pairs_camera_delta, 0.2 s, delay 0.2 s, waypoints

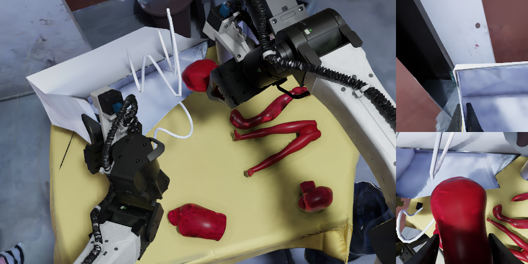R 47 -80 701, -48 17 86, 72 -48 50, 60. L -194 -23 717, -67 -60 44, 73 -43 53, 6. Camera 861, -12 -44 -89

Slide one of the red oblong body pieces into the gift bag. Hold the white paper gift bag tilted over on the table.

R: position x=-24 y=-12 z=+26 rotation rx=-0.8 ry=-3.2 rz=-2.0 grip=-41 | L: position x=+0 y=+0 z=+0 rotation rx=+0.3 ry=+0.5 rz=+0.1 grip=-6
